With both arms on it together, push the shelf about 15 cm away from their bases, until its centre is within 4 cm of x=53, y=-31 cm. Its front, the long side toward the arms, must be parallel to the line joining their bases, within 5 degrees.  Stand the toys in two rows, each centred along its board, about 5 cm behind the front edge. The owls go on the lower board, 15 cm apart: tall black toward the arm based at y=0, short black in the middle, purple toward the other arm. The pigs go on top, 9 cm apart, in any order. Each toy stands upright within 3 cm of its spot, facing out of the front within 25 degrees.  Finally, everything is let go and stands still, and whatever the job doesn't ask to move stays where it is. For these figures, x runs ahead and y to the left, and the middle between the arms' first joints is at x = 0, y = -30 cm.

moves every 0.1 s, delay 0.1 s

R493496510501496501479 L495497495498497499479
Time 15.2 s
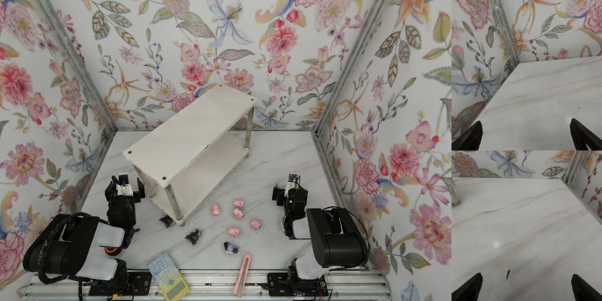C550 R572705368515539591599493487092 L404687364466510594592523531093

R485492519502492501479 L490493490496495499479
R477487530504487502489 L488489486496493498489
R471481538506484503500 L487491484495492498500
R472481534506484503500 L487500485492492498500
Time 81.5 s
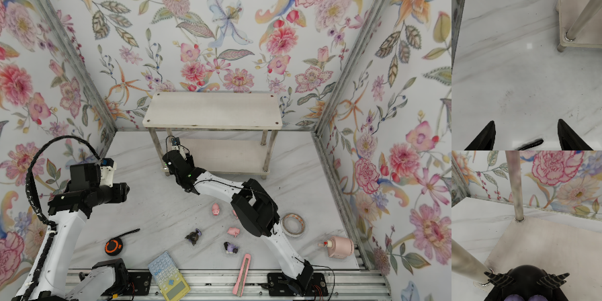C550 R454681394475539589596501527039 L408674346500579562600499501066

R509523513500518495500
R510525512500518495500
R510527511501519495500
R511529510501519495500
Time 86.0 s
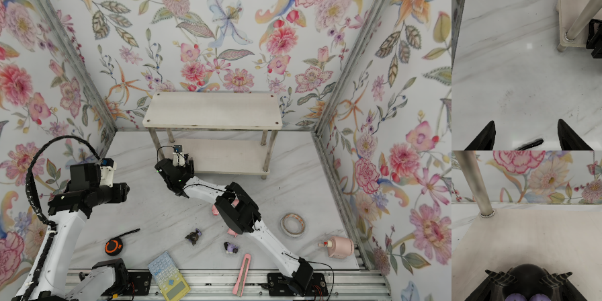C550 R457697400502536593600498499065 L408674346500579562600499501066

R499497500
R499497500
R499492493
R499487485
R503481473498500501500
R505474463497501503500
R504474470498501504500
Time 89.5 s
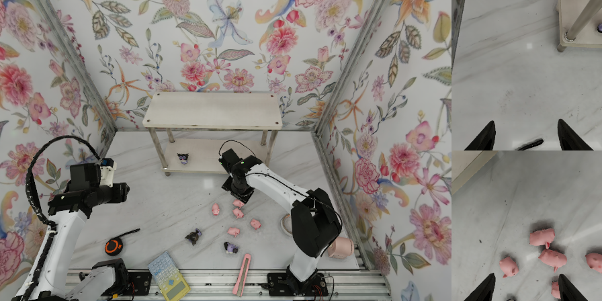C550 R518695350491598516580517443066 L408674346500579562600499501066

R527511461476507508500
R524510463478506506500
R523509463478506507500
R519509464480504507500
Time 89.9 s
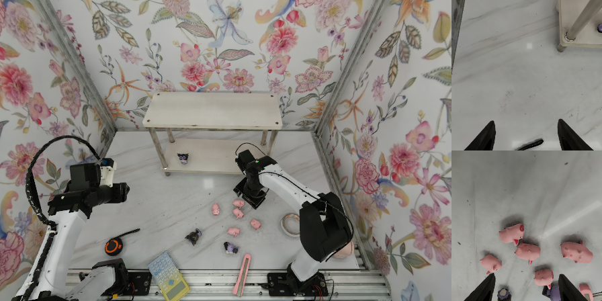C550 R526697344486599503573513433066 L408674346500579562600499501066

R519510463480504508500
R515507469483503506500
R511506471484502506500
R508505473485501505500
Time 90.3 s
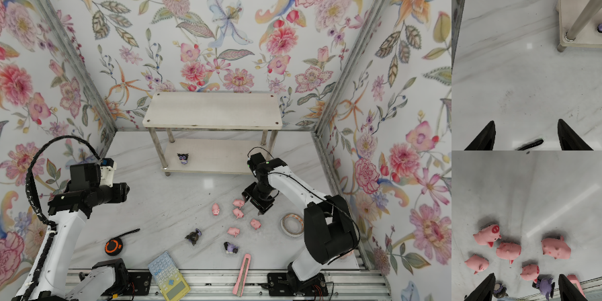C550 R531699339480598494569510428066 L408674346500579562600499501066

R509506473486501505500
R508505475486501504500
R506504476487501504500
R505503477488501504500
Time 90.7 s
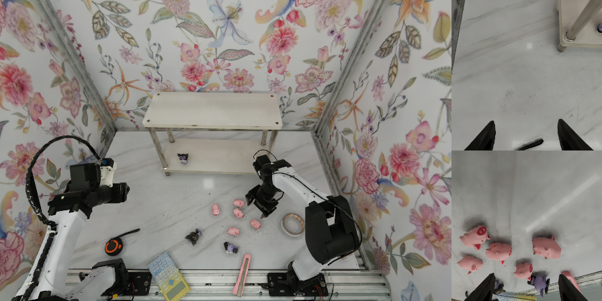C550 R534701337477597489567508426066 L408674346500579562600499501066

R506504476487501504500
R506503475487501504500
R504502478488501503500
R501501480490500503500
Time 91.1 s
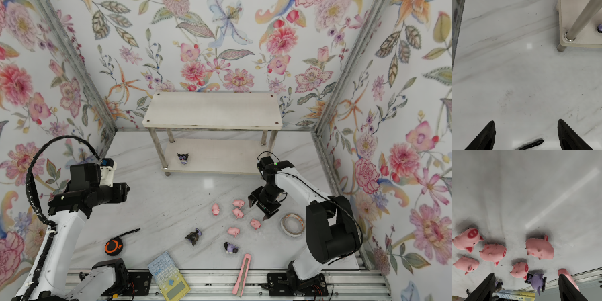C550 R536702335475596486565506424066 L408674346500579562600499501066

R500500481491500502500
R500500482491500502500
R500500482491500502500
R500500483491500502500
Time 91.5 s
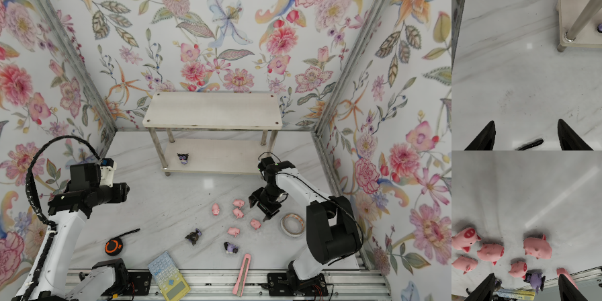C550 R536702334474595485565506424066 L408674346500579562600499501066

R500501484492500502500
R500501488494500501500
R500501493496500500500
R500500497
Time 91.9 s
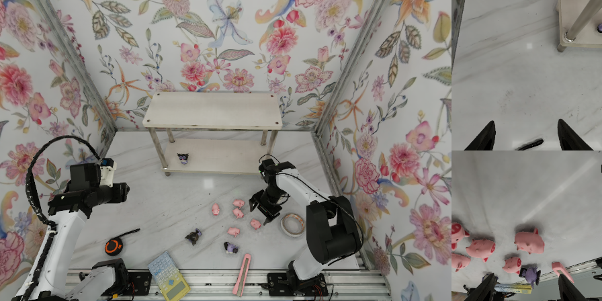C550 R536702330472594479565502424066 L408674346500579562600499501066

hold
hold
R500501502
R500501502
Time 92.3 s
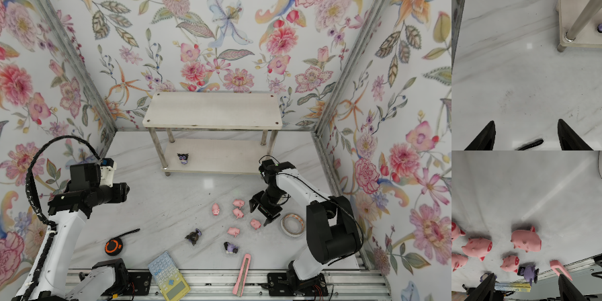C550 R536702330472594478565501424066 L408674346500579562600499501066

R500501502
R500501502
R500501502
hold
R500500502
R500500502
R500500502
hold
R500500502
R500499502
hold
R501508504500497501500
R502517505499495501500
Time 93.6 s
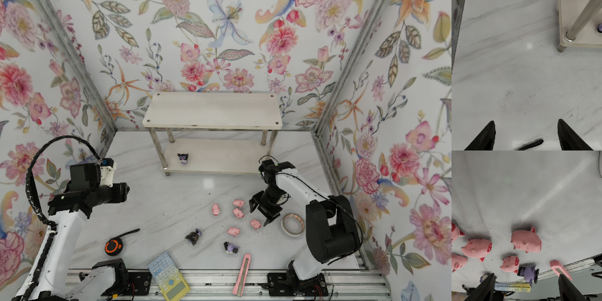C550 R536702330473594478565501424066 L408674346500579562600499501066

R501525504499494501500
R500528502500494501500
R498526497500495501500
R497524494500497501500
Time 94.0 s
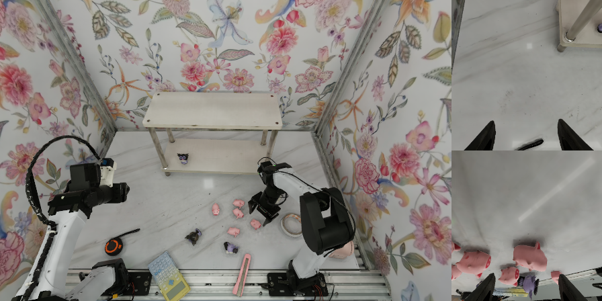C550 R536710331473593475569501428066 L408674346500579562600499501066

R496520494
R496518494
R496512494
R497508494
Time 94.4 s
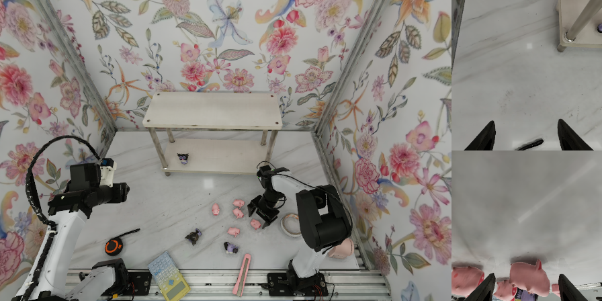C550 R536714331473593476570502428066 L408674346500579562600499501066

R498505494499500500495
R498504494498500500495
R499504493498500500492
R499503493498500500492
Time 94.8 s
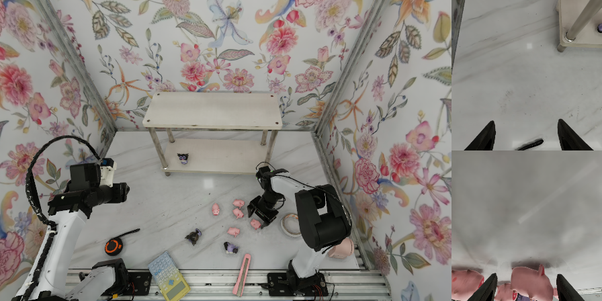C550 R535715331473593476570502429059 L408674346500579562600499501066

R499502495498501500492
R499500498499501500492
R499499500500501500492
R499499500500500500492
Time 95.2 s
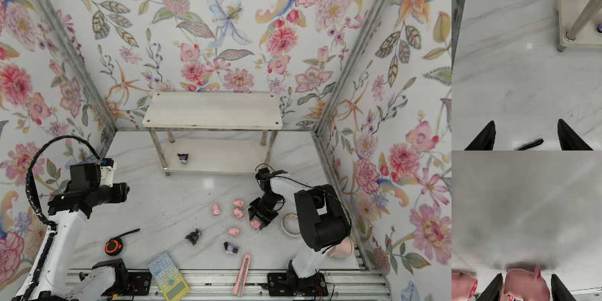C550 R535716330473593475570501428047 L408674346500579562600499501066

R499499500500500500492
R500499500500500500492
R500499500500500501492
R500499500500500501492
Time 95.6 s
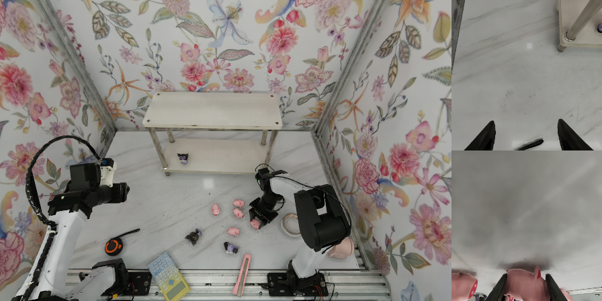C550 R535716330473593475570501428036 L408674346500579562600499501066

R500499500500500500492
R501500500500500500492
R501500500500500500495
R501500500500500500495
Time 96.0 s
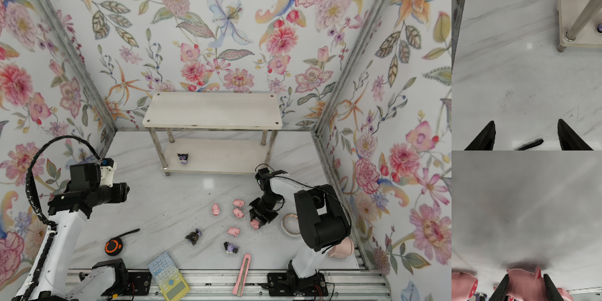C550 R535716330473593475570501428034 L408674346500579562600499501066

R500496500500500500506
R500493500
R500485500
R500478501
